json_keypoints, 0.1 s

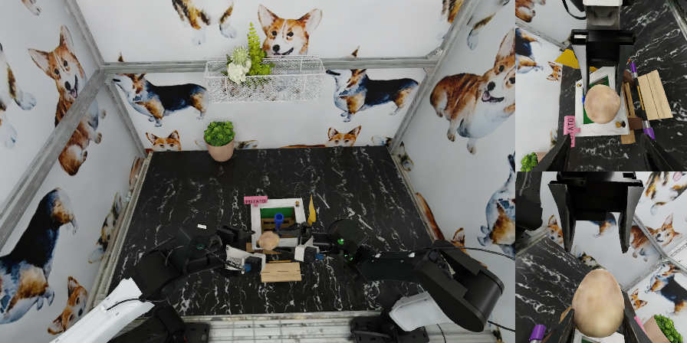R 192 8 212, 9 99 5, 73 -10 68, 44. L 162 80 250, 41 -74 -53, -74 8 -67, 66. Camera -130 61 891, 64 -1 -76, -3 -100 -1
{"right": {"points": [182.1, -111.1, 205.9, 169.3, 11.4, 190.5, 215.6, 5.2, 233.7]}, "left": {"points": [113.0, 169.5, 313.7, 129.8, 83.6, 221.0, 193.5, 77.0, 278.8]}}

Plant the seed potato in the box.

{"right": {"points": [182.3, -111.0, 204.5, 185.3, 9.3, 202.7, 200.0, 7.5, 216.1]}, "left": {"points": [113.1, 169.4, 313.6, 129.9, 83.5, 220.9, 193.6, 76.9, 278.7]}}
